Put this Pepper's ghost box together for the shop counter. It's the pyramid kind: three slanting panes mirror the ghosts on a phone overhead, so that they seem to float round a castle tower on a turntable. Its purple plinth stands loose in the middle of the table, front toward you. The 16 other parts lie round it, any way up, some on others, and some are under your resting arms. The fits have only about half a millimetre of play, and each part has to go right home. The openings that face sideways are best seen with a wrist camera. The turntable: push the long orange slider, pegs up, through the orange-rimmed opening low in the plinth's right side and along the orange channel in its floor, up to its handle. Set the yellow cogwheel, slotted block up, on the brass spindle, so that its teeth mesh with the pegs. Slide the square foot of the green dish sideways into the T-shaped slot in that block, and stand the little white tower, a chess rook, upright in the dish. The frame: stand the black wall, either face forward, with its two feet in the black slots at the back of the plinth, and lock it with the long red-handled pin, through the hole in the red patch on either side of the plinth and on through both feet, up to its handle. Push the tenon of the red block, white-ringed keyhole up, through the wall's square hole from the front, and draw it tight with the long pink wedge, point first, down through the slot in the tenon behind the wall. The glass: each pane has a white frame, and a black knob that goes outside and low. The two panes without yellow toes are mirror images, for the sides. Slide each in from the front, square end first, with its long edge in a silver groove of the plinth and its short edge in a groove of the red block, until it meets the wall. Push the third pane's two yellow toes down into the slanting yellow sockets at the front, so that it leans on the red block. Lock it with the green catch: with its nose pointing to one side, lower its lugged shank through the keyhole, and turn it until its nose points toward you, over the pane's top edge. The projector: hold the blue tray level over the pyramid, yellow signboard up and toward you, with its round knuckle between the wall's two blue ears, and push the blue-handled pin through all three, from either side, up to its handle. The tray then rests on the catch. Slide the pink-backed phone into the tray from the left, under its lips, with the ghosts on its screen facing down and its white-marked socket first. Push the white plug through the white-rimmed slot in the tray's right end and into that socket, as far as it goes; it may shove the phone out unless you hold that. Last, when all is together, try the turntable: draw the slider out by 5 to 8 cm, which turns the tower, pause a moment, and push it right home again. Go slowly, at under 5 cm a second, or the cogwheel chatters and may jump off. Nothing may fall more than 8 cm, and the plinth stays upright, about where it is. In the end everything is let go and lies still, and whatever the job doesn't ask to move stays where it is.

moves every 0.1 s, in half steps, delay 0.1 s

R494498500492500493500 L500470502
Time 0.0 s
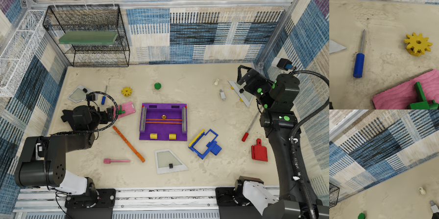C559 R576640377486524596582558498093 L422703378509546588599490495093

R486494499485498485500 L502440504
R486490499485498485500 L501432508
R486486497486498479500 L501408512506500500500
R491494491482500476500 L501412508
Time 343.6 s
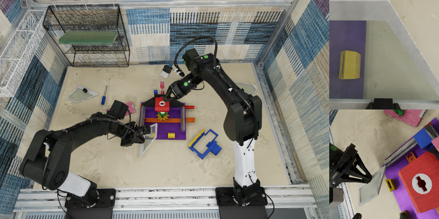C559 R498677371427566480540564565035 L473711338559581499498501400016

L499500510
L499500512
L501500514
L501500514
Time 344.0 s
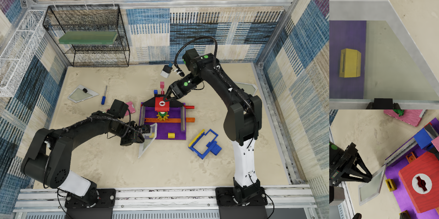C559 R498677371427566480540564565035 L472711338558581498497499400016

L501500514
L503500514
L503500514
L503498514
L503498514
L503498512
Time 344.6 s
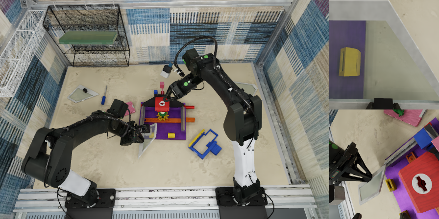C559 R498677371427566480540564565035 L472711338558581497497498400016

L503500512
L503500512
L503500512
L503500512
L503500512
L503500512
L503500512
L503500512
L504496506506500498490
L504490498508500497490
L508494501508500497490
L512496501508498497490
L508500505508498497490
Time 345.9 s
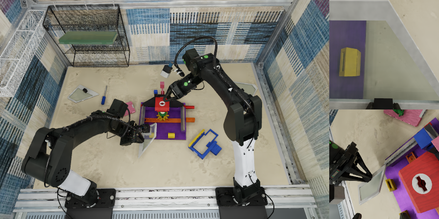C559 R498677371427566480540564565035 L472711338559581497498498400016

L504504506508498497490
L499502508508498497490
L495500510508498497490
L497496508508500497490
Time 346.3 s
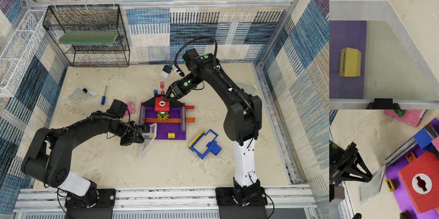C559 R498677371427566480540564565035 L472711338559580498498498400016

L497492508510500499490
L503490508510500499490
L507490509510500499490
L509492509510500499490
L511496511510500499490
L507500513510498499490
L503502516510498499490
L503498516510498499490
L501494518512498499490
L503494518510500499490
L503496518510500499490
L502496520508500499490
L504496522508500499490
L504496522508500499490
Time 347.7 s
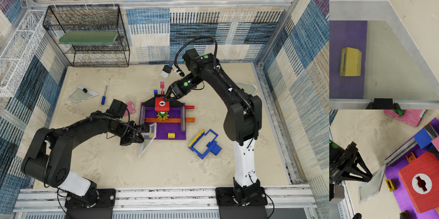C559 R498677371427566480540564565035 L472711338560580497498498400016

L504498520510500499490
L504498520510500499490
L504498520512500499490
L504498520512500499490
L504498520512500499490
L504498520510500499490
L504498520510500499490
L504498520512500499490
L504498520512500499490
L504498520512500499490
L504498520510500499490
L504498520512500499490
L504498520512500499490
L504498520512500499490
L506498506510500501490
L506498496510502501490
L507498491508502501490
L505496492508500501490
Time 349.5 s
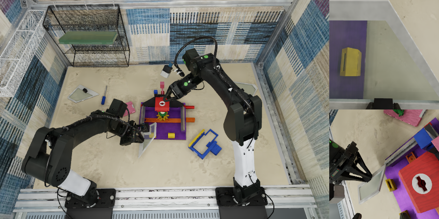C559 R498677371427566480540564565035 L472711338560580497498497400016

L505494490508500501490
L505494490506500500490
L505494490
L504494496
